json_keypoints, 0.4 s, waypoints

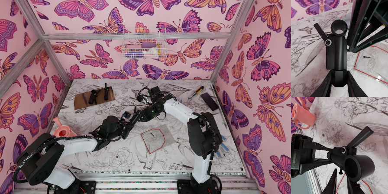R 334 -17 116, 0 66 -75, 67 -56 -49, 18. L 311 41 85, 61 -58 -54, -68 -73 2, 30. Camera -116 -51 884, 62 0 -78, 0 -100 -1
{"right": {"points": [333.9, -97.1, 205.6, 321.4, -6.7, 125.4, 347.1, -28.1, 106.5]}, "left": {"points": [237.9, 110.4, 150.4, 293.9, 22.4, 85.9, 328.0, 59.0, 84.9]}}

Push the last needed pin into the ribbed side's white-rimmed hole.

{"right": {"points": [329.1, -98.5, 201.0, 312.5, -10.7, 118.7, 337.2, -32.6, 99.2]}, "left": {"points": [243.2, 116.6, 151.1, 312.6, 42.4, 86.5, 325.7, 57.6, 86.3]}}
